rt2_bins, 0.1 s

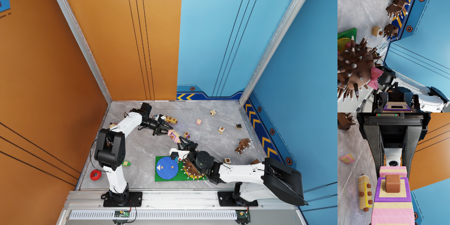R 247 -1 211, 83 55 -6, 28 -33 90, 31. L 311 51 209, -19 -94 -29, 29 -34 89, 31. Camera -124 56 884, 65 0 -76, 0 -100 -1

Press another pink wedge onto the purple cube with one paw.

0 129 129 131 129 126 129 255 121 124 129 127 132 124 255
